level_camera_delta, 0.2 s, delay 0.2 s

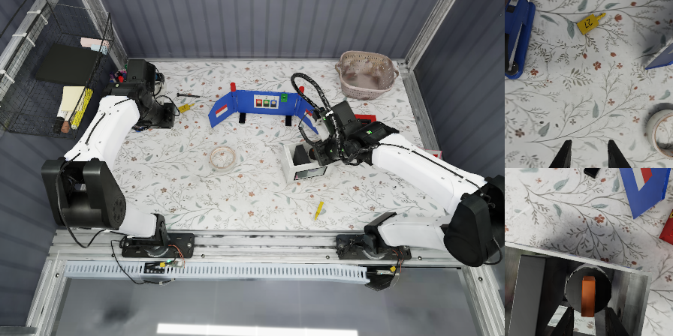R 192 728 445, -17 88 44, 92 -1 38, 24. L -267 687 529, 2 91 42, 100 0 -4, 28. Camera 840, -1 88 47, 100 1 0

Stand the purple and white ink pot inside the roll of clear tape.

R494508511502501502500 L500500500500500500499
